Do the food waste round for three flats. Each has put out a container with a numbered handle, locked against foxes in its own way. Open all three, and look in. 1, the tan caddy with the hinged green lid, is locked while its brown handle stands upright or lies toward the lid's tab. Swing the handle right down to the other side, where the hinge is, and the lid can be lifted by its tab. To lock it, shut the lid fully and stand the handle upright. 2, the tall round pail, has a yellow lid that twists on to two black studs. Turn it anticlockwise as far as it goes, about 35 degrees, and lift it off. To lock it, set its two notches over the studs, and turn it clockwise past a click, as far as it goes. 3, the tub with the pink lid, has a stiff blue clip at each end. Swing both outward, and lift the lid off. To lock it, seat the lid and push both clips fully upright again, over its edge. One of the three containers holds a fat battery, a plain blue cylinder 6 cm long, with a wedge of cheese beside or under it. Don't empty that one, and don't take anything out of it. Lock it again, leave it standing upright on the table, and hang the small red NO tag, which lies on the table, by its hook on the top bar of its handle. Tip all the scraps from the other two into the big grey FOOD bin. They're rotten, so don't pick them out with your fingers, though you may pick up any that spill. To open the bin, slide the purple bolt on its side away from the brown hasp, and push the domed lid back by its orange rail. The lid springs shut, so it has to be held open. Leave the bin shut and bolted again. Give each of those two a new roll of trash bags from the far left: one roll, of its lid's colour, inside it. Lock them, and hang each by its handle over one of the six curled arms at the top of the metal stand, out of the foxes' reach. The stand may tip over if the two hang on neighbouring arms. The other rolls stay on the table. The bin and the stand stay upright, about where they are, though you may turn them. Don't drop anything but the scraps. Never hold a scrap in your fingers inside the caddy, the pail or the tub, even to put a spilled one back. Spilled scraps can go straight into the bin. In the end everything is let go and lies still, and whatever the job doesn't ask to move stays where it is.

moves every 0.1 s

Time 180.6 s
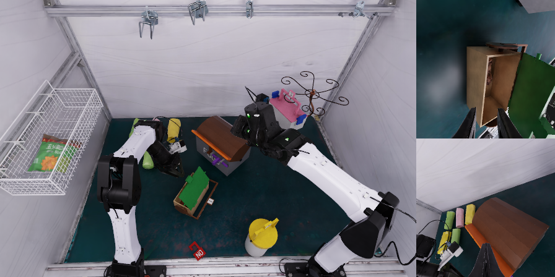C549 R526640387475548584587549499000 L473693367551583478576444467026

R486511485505514514500 L504508504503507509500
R494500490505512512500 L503505502502505507500
R495500491505511512500 L504504502501504505500
R495505490505510512500 L506502502501503503500
R493518485504510511500 L508502502501503502500
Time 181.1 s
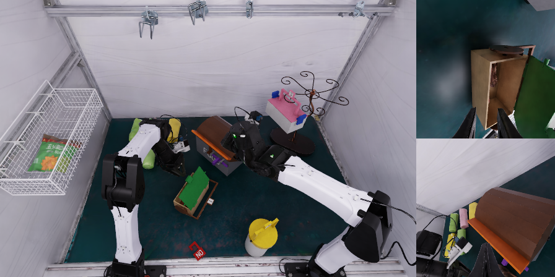C549 R519650382477545586581558491000 L474695368545586477577450462026

R495511488504508508500 L508502500
R496509489504508508500 L506501500
R498509490505508509500 L504501500
R498521487503508509500 L503501500
R500514489503506507500 L503502499
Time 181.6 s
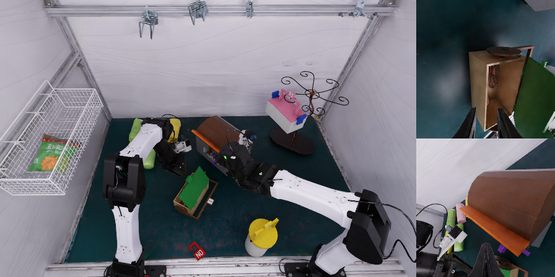C549 R515663376478546586578562487000 L475694368544587477577450460026

R500511490503505506500 L503502499
R502510491503505506500 L503502499
R503516490502504504500 L502501500
R503516489501503503500
R503503495503504503500
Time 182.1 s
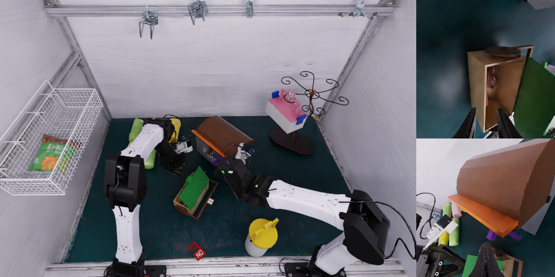C549 R514674371477547585576564485000 L476695368543587476577451460026

R504500496503504502500
R506500497502503500500
R508505496501503498500
R508505496501503497500
R507503496501503498500
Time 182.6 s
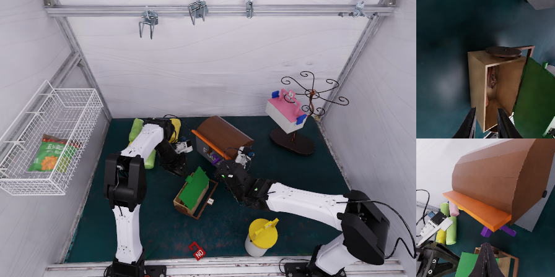C549 R514677370477548585576563485000 L476695368543587476577451460026

R506503496501503498500
R507503496501503498500
R507504496501503497500
R507502497501503498500
R506499498502503498500
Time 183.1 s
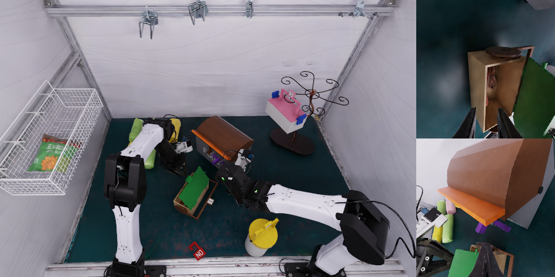C549 R515679369478549584577562484000 L476695368543587477577451460026

R506498499502503499500
R506497499502503499500
R506497499502503499500
R505496499502503499500
R505496499502503499500
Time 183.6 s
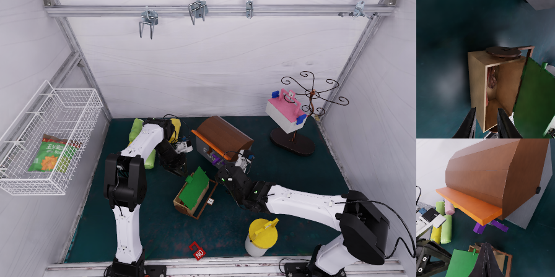C549 R515680369479549585577561484000 L476695368543587477577451460026

R504496500
R503496500
R502497500
R501498499
hold
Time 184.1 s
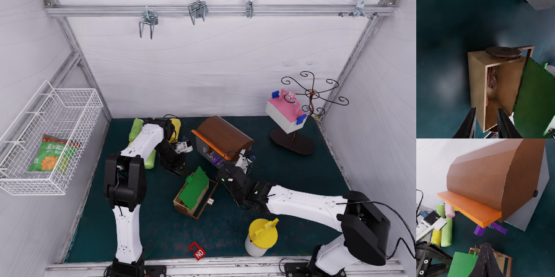C549 R516679369481547586577561483000 L476695368543587477577451460026

hold
hold
hold
R496504507500499500500 L504509503502500499500
R493505515501498501500 L508518505504499499500
R491508520 L510525503503499499500
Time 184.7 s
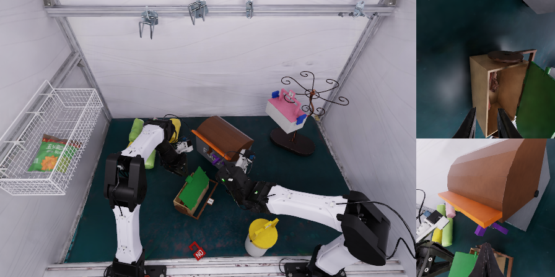C549 R516678369480547586577562484000 L476696369544587479577451459026

R489511523 L511527498
R490513523499497499500 L508524498502499502494
R490510522499496499500 L505524498502499504494
R498494522499495499500 L499518499505498512495
R506481521498495498500 L494511501508497518500
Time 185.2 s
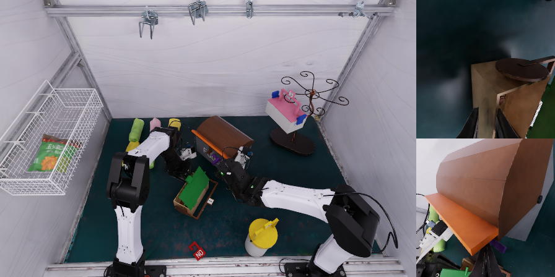C549 R517683376482550585579559482000 L479706368539590480580456459020

R511472524499495499500 L491505502511497523500
R514466526501495501500 L489499504514497526500
R519462531504496503500 L489494504515497525500
R525462536506498503500 L490493503515498523500
R527468537505499502500 L492494501513498519500
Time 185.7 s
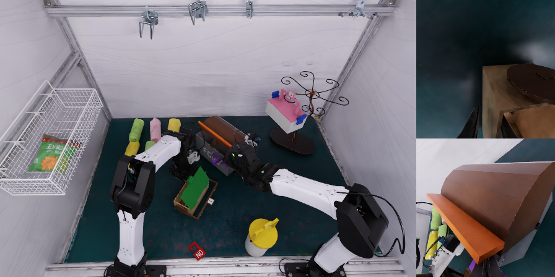C549 R523676384478552583579559484000 L479708368514598490588483455019

R528474537505499501500 L493494499511498517495
R529481537505498501500 L497494498508499511495
R529486537505498501500 L500493496506500507500
R529492536505499500500 L499493496505500504500
R528497535504500500500 L499492497504500502500
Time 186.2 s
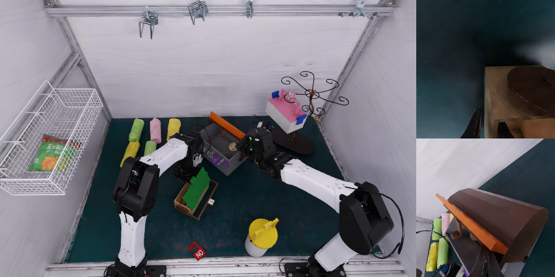C549 R536672396477549584577562485000 L479709367500600497588498453015

R523501533504500499500 L498492498504500501500
R519504530504500500500 L498492498504500500500
R517506526503501499500 L499492498503500500485
R516507523502502499500 L499492498503500500485
R511506519 L500492499
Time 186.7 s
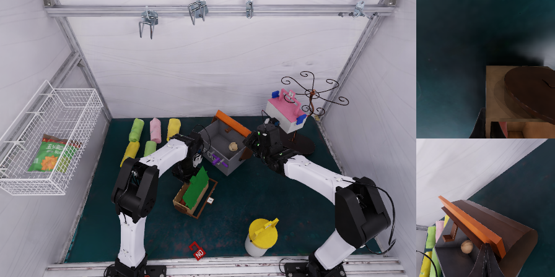C549 R543674402479549585577561484000 L478709367499600498588500453003

R507504515 L500492499
R504501512 L500494500
R502501511 L500497500
R502500511
R502500511 L499495497
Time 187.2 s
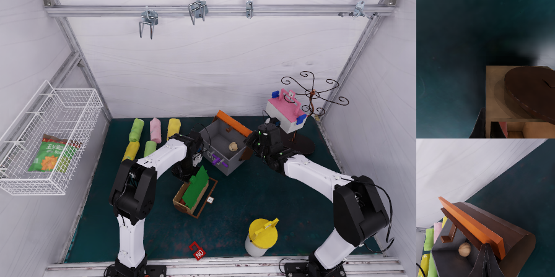C549 R544675404480549585577561483000 L478707367499600501588501453003

R502500510 L498491495498500501497
R500498506 L497488494
R499498503 L497486494497500501497
R499498501 L499487497
L501487501
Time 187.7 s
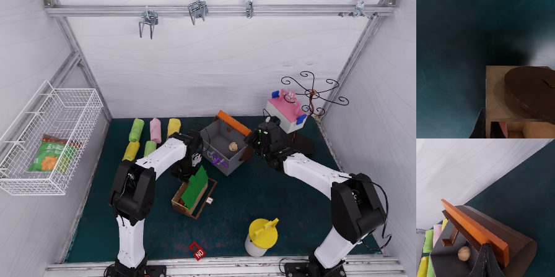C549 R545675406480548586578561484000 L478705365498600498588501453003

L502488503501500499497
L502487504
L502487505502500499497
L502489504
L502491503
